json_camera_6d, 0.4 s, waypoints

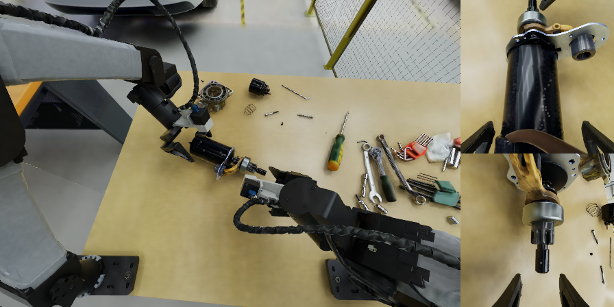R 103 61 417, -30 -35 89, 30 -92 -26, 41. L -86 -22 454, 59 66 46, -43 74 -51, 93. Camera 450, -1 -41 -91
{"right": {"position": [0.103, 0.061, 0.417], "rotation": [-0.905, -0.190, -0.381, 0.301, -0.918, -0.257], "gripper": 0.041}, "left": {"position": [-0.086, -0.022, 0.454], "rotation": [0.678, -0.103, -0.728, -0.432, 0.744, -0.509], "gripper": 0.093}}

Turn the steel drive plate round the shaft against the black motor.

{"right": {"position": [0.086, 0.049, 0.429], "rotation": [-0.888, -0.183, -0.422, 0.311, -0.915, -0.257], "gripper": 0.040}, "left": {"position": [-0.064, -0.010, 0.463], "rotation": [0.668, -0.088, -0.739, -0.422, 0.773, -0.474], "gripper": 0.093}}
